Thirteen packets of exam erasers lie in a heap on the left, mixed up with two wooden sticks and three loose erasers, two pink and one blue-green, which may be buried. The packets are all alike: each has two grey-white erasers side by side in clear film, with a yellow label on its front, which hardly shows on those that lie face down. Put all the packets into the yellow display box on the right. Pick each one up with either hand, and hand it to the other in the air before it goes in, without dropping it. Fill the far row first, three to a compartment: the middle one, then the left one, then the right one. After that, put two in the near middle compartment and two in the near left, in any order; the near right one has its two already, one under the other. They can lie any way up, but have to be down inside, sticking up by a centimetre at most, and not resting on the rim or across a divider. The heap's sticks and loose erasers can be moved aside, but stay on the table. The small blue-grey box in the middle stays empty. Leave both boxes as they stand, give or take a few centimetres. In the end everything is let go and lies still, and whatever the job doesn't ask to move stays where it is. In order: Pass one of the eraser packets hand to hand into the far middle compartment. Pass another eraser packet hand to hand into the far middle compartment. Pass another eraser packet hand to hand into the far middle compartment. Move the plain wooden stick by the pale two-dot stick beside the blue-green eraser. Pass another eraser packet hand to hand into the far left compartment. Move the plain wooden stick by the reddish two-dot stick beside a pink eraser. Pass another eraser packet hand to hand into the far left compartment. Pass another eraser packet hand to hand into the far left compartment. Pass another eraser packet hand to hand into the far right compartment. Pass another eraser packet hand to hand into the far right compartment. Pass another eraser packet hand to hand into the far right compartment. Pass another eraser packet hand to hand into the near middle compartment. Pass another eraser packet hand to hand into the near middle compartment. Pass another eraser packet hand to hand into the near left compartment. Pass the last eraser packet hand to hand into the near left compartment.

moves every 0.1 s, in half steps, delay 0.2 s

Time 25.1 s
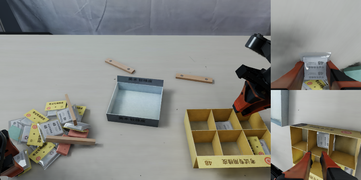C545 R555599335451587497587549501018 L437618313521597511454499589035

hold
hold
hold
R470494495505500504522 L510474502501504497490
R439488492510500510522 L519446506503508496490
R425486490514502513510 L525428509504512495490
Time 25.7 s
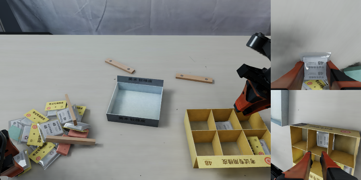C545 R556598335451587497587549501023 L437618313521597511454499589035

R412488492515502515500 L541422521507518492490
R410490493516502517500 L555426527510522488490
R413492494514502518500 L562432528511524487490
R413492494513504516500 L571436530512524484490
R413490494513504516500 L578440531512526484490
